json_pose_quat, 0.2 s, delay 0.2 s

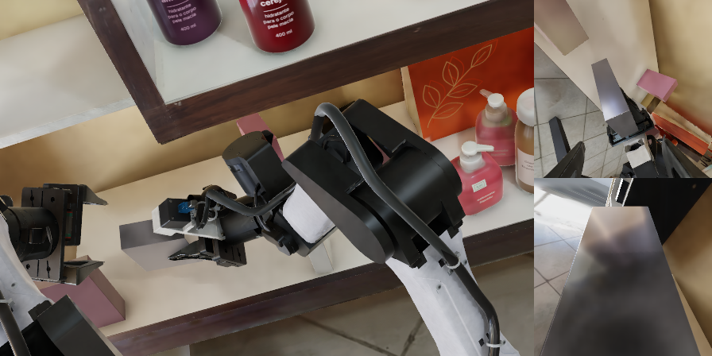R 309 186 104, 11 95 -29, 93 0 37, 28. L 258 244 221, 53 -30 -80, 76 -26 60, 67. Camera -298 -117 850, 67 16 -73, -6 -96 -27
{"right": {"position": [0.309, 0.186, 0.104], "rotation": [0.302, -0.482, -0.641, -0.516], "gripper": 0.028}, "left": {"position": [0.258, 0.244, 0.221], "rotation": [0.286, 0.782, 0.537, 0.140], "gripper": 0.067}}

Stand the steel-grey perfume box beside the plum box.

{"right": {"position": [0.296, 0.231, 0.079], "rotation": [0.404, -0.548, -0.625, -0.383], "gripper": 0.000}, "left": {"position": [0.259, 0.292, 0.208], "rotation": [0.238, 0.845, 0.441, 0.189], "gripper": 0.087}}
